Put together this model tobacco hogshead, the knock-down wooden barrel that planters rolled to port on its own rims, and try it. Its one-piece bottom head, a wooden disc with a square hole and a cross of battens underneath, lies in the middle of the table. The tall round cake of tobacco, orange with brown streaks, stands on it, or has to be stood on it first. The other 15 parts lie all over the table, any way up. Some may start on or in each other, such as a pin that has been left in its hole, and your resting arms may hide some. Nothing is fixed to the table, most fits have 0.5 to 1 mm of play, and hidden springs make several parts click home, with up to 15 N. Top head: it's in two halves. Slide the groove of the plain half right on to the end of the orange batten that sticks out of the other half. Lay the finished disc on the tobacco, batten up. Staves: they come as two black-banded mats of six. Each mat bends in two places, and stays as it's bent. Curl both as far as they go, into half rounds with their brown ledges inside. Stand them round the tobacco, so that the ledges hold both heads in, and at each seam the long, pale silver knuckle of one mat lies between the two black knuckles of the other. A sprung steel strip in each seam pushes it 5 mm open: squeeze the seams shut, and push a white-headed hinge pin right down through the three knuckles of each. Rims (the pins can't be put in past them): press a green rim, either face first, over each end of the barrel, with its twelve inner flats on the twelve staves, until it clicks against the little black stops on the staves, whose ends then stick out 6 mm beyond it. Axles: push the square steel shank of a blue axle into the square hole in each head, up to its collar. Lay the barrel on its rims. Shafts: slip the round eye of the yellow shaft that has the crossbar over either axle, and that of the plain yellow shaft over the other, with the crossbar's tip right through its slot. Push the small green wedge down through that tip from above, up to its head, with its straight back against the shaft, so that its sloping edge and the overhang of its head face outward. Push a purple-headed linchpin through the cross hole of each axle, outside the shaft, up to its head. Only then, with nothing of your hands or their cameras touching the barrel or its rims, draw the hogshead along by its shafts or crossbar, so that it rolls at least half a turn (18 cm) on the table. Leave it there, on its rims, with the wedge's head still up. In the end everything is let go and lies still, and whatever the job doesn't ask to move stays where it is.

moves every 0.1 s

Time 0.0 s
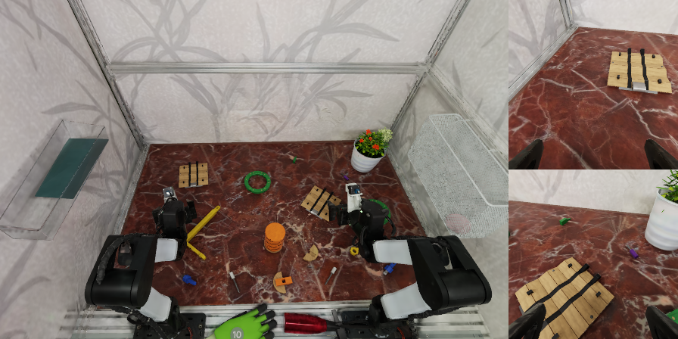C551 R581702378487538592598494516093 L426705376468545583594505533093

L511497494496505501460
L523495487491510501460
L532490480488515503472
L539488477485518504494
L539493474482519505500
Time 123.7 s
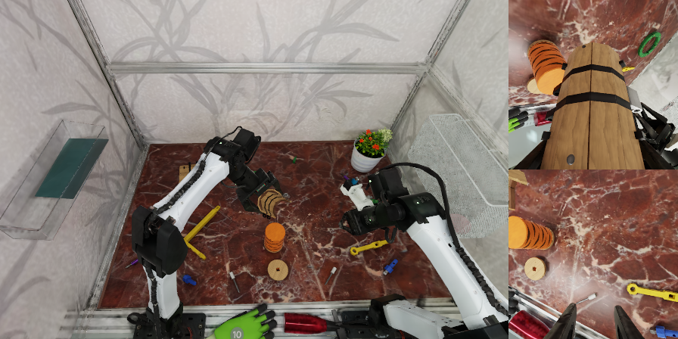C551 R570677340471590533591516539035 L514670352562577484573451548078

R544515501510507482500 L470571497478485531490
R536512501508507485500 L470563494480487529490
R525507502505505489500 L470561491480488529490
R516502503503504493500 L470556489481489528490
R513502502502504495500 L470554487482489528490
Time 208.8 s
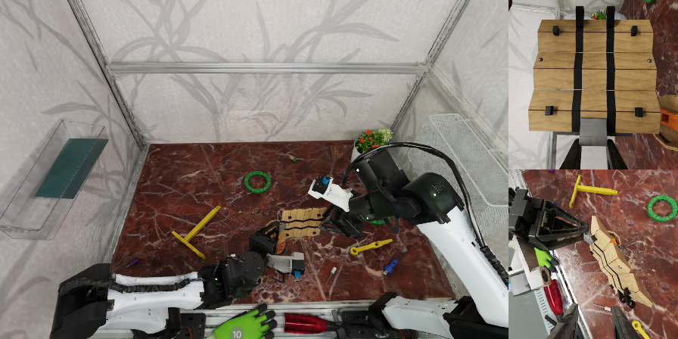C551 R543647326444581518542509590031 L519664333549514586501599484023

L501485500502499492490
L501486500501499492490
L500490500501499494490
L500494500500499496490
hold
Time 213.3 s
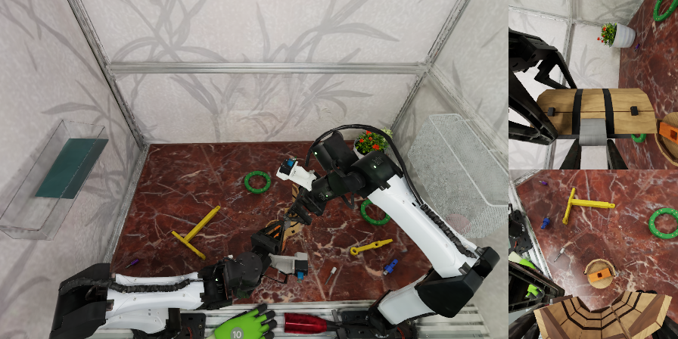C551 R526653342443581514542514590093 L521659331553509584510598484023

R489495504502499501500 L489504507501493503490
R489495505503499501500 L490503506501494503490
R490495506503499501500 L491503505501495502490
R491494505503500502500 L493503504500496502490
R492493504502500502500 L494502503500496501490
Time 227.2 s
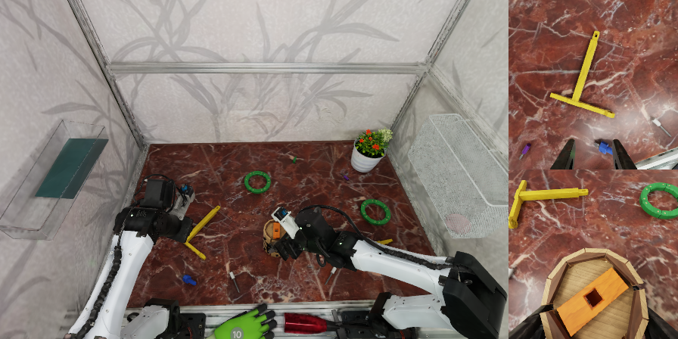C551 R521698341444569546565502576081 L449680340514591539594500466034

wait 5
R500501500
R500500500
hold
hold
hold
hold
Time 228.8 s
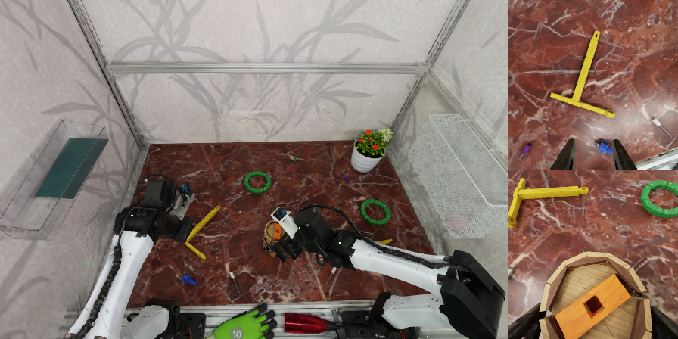C551 R521698341444569546565503576093 L449680340514591539594500466034

R500498500
R500498500
R500498500
R505493498
R509488495
R512483492
R513483491
R512484492
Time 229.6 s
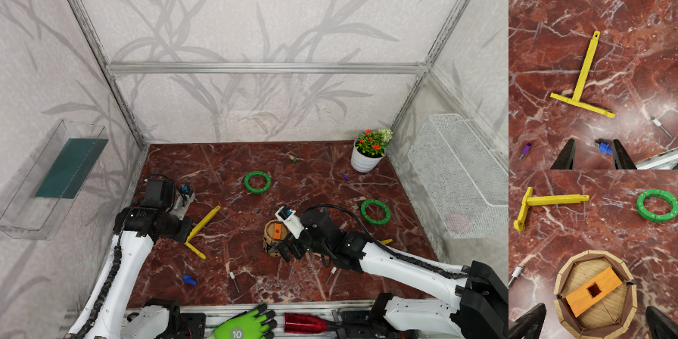C551 R523693339443567547565503576093 L449680340514591539594500466034

R509483494
R510481495501498495500
R512479496503495491500
R517486494505491486500
R522494492506487481500
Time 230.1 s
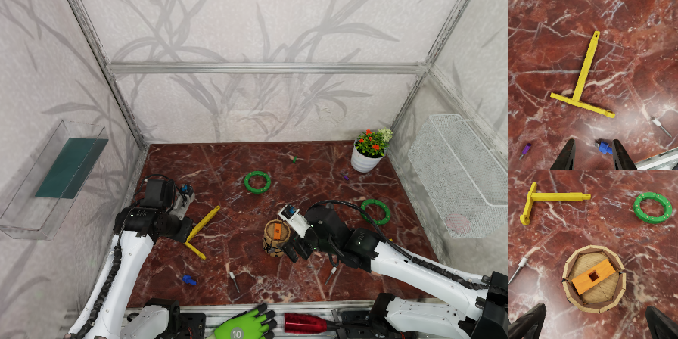C551 R527687337446571545561497579093 L449680340514591539594500466034

R525503490506485478500
R526507490506483477500
R526507492506483477500
R527506493506482477500
R526506492505481478500
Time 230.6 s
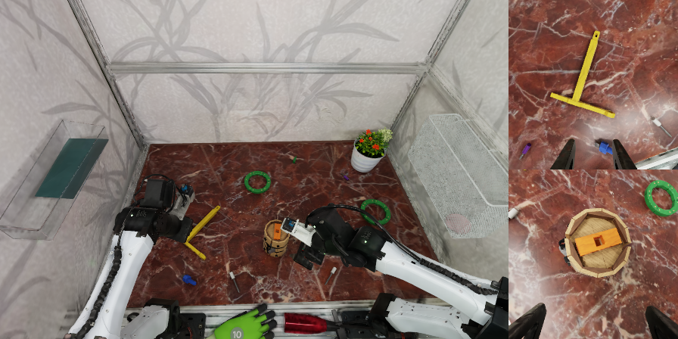C551 R535690332456581540541478589093 L449680340514591539594500466034

R526506492505481479500
R526506491504480479460
R526506491503479479460
R526507491502479479461
R526507491501478480481
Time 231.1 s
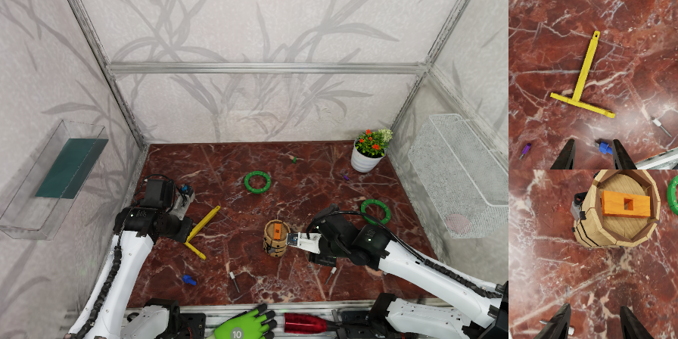C551 R543693329467588534512468594041 L449680340514591539594500466034

R526508490500478480490
R527507490500477481500
R526507489499477481500
R527507488498476481500
R527508487497476481500
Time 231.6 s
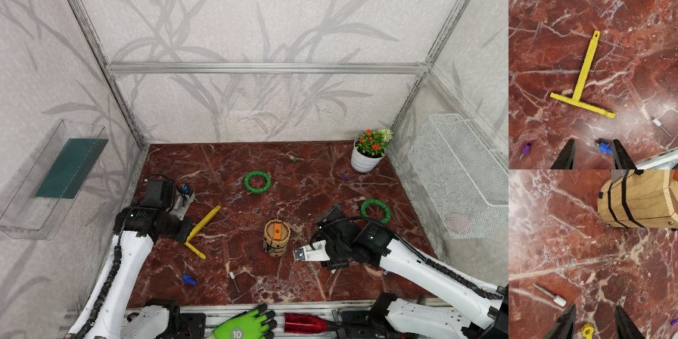C551 R551696326479594528481468593035 L449680340514591539594500466034

R527508487496476482500
R527509487495475482500
R528511486493475482500
R528513486492475483500
R528516485491475483500
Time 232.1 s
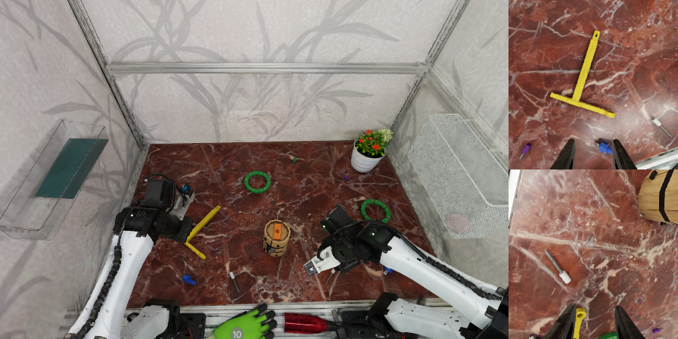C551 R558699323488597521452476584035 L449680340514591539594500466034

R526519485490475483500
R525521484489476484500
R523521483489480485500
R520520484490484488500
R517518486491488490500
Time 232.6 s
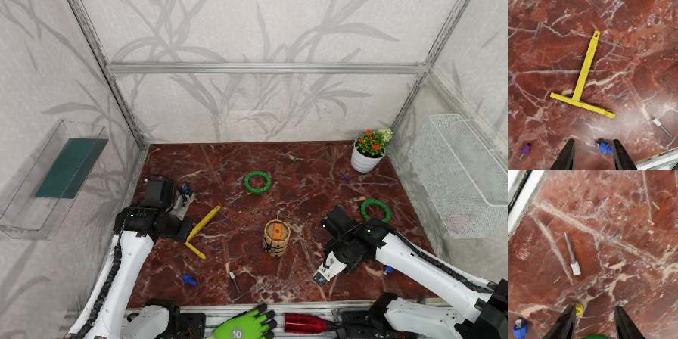C551 R562703322496599514431487571035 L449680340514591539594500466034

R517518487491490491500
R515518488491491491500
R514517489492492492500
R514517489492492492500
R513514489493494493500
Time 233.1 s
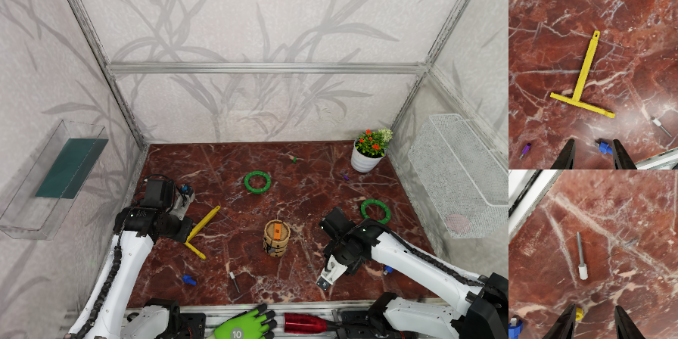C551 R564707321499599511424493565035 L449680340514591539594500466034

R513511490493496494500
R512509490494498494500
R512508489494499495500
R512508489494499495500
R512508488493499495500
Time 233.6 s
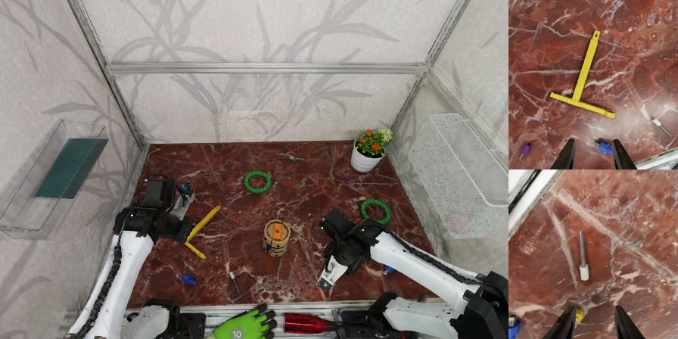C551 R565708321500600510423494564035 L449680340514591539594500466034

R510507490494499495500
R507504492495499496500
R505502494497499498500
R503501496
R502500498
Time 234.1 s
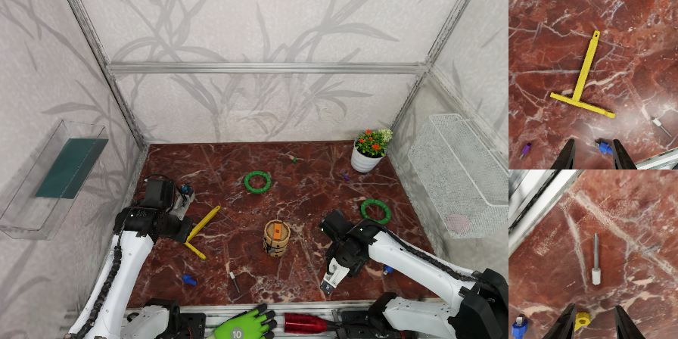C551 R567710319504600505422500563035 L449680340514591539594500466034

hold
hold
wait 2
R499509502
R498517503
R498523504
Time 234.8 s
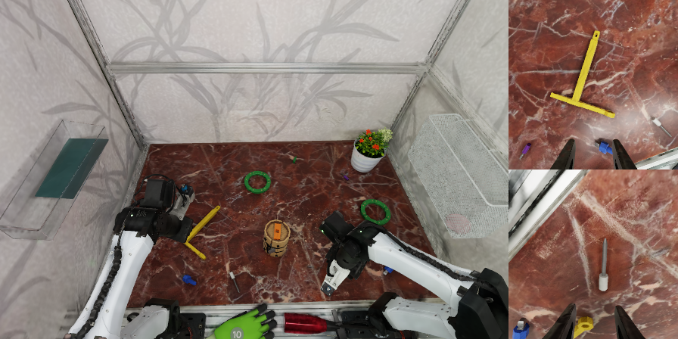C551 R568712318505600504422501563035 L449680340514591539594500466034

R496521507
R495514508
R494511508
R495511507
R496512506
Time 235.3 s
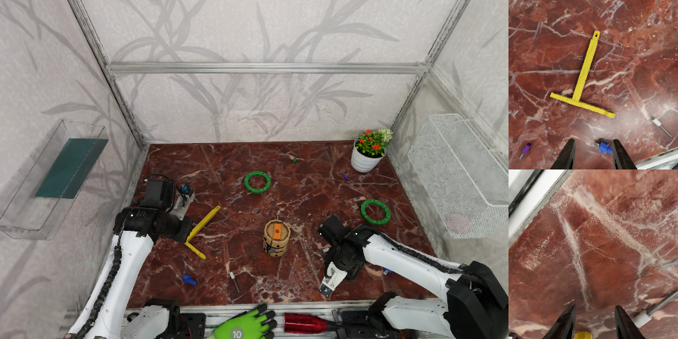C551 R567718319504600504422501563035 L449680340514591539594500466034

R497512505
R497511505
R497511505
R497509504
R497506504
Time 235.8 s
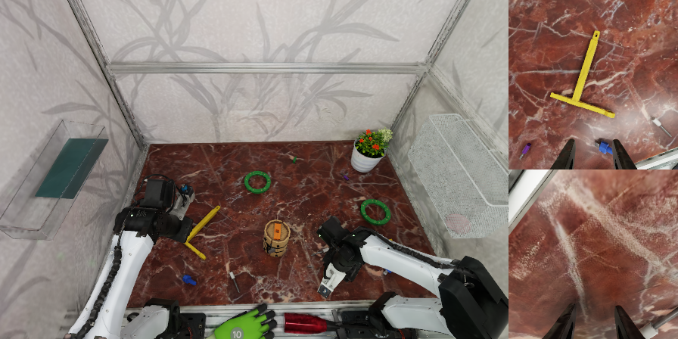C551 R567721319504600505422500563035 L449680340514591539594500466034

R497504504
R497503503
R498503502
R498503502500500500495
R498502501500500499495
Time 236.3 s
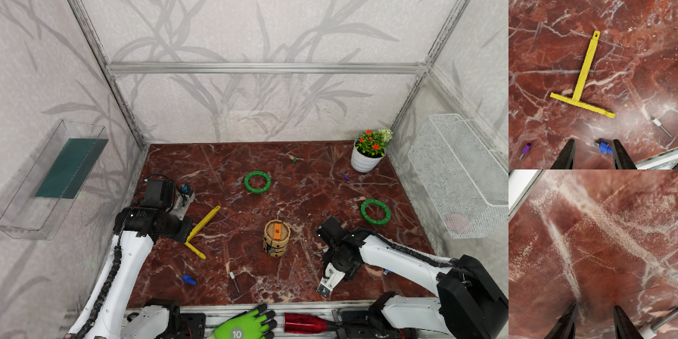C551 R567722320504600505422500563032 L449680340514591539594500466034

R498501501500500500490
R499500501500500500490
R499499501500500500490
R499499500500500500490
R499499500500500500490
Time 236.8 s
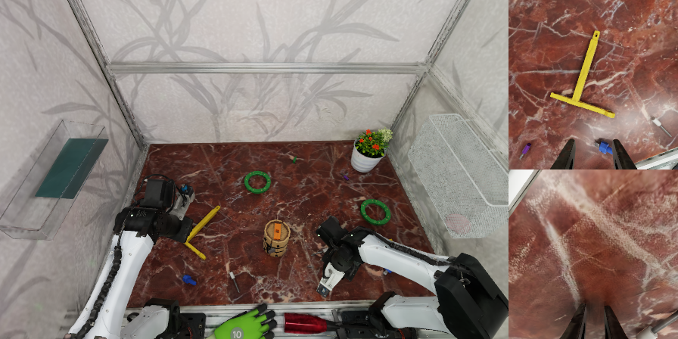C551 R567722320504600505422500563014 L449680340514591539594500466034

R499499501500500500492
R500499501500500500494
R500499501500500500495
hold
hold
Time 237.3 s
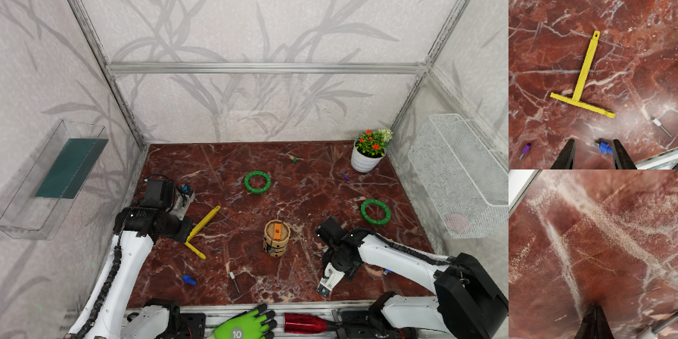C551 R567722320504600505422500563000 L449680340514591539594500466034

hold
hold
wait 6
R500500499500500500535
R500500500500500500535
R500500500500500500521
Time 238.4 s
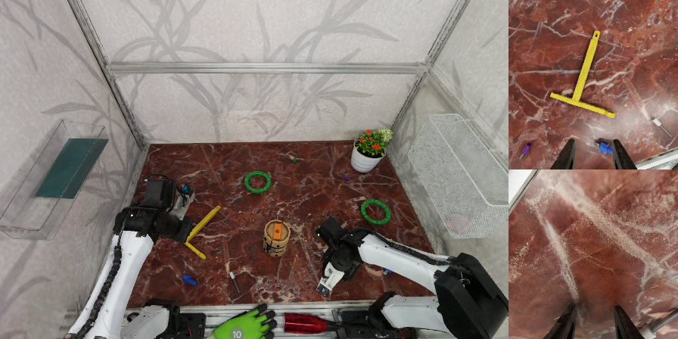C551 R567722320504600505422500563035 L449680340514591539594500466034

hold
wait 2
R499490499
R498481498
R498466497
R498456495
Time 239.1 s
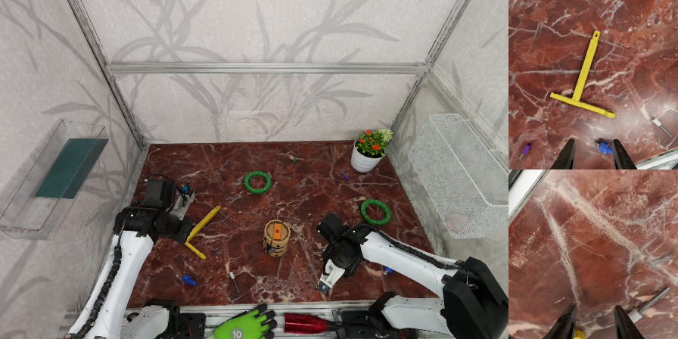C551 R566715321503600506422498562035 L449680340514591539594500466034

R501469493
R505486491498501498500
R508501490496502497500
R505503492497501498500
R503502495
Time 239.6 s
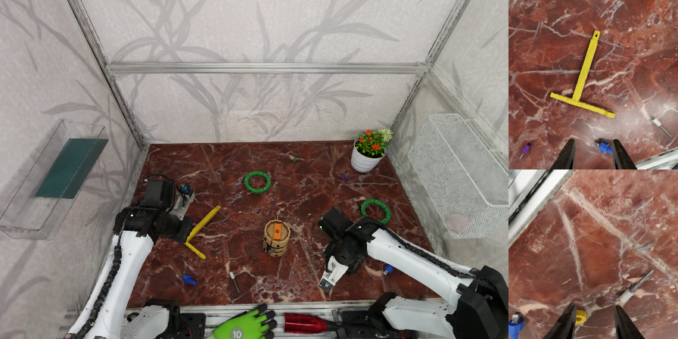C551 R566709320503600506422499562035 L449680340514591539594500466034

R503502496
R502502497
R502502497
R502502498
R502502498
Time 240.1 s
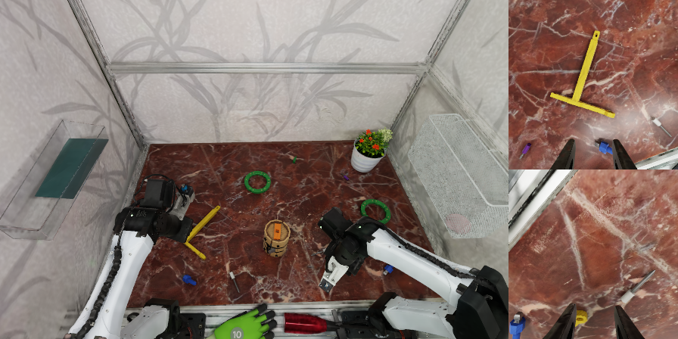C551 R566709320504600505422500562035 L449680340514591539594500466034

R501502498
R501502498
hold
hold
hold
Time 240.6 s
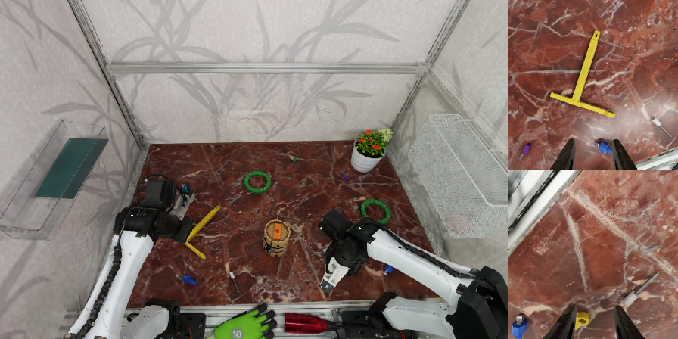C551 R566709319504600505422500563035 L449680340514591539594500466034

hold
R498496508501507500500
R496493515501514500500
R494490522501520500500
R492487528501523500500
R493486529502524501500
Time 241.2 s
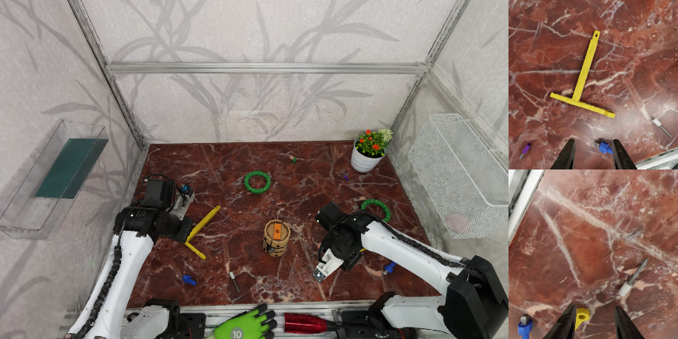C551 R565708324505600503434501575035 L449680340514591539594500466034

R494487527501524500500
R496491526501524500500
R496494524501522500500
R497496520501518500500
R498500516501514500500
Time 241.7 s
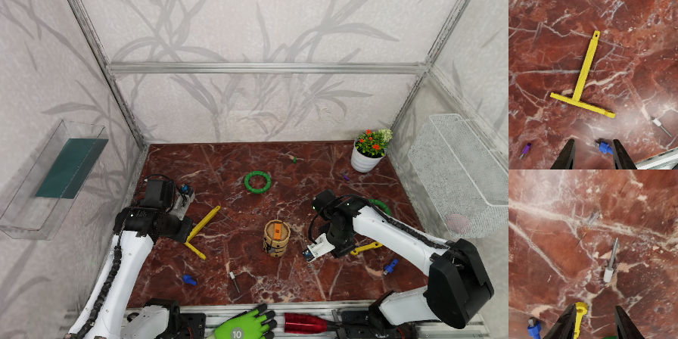C551 R563706332506600502456501590035 L449680340514591539594500466034

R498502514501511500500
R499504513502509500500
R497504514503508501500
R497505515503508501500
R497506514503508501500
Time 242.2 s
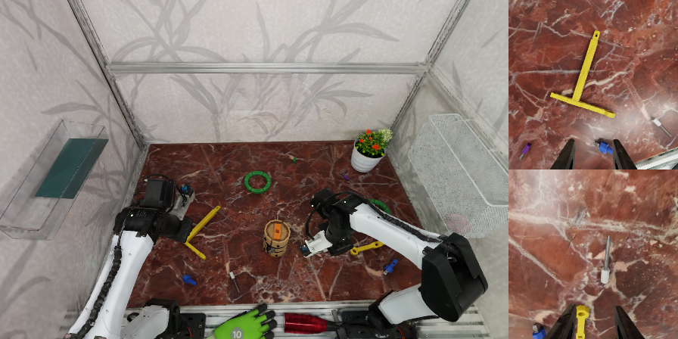C551 R563708334506600501465501594035 L449680340514591539594500466034

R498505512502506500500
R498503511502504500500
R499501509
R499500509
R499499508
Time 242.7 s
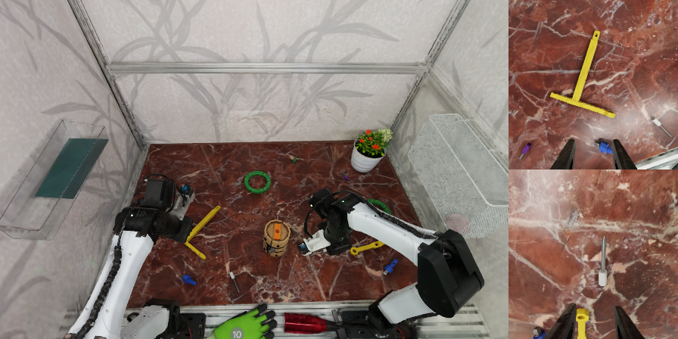C551 R563709335507600501468502595035 L449680340514591539594500466034

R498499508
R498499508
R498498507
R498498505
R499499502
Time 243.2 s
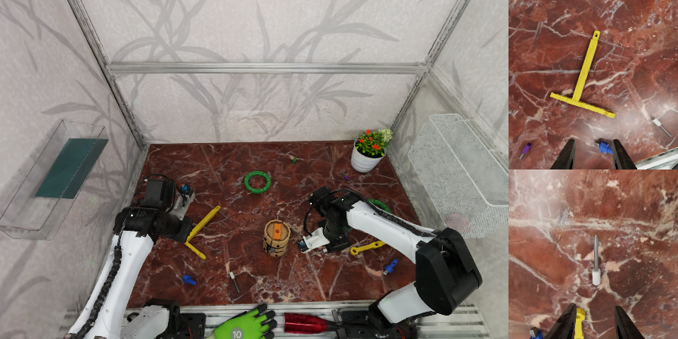C551 R562709337507600502469500595035 L449680340514591539594500466034

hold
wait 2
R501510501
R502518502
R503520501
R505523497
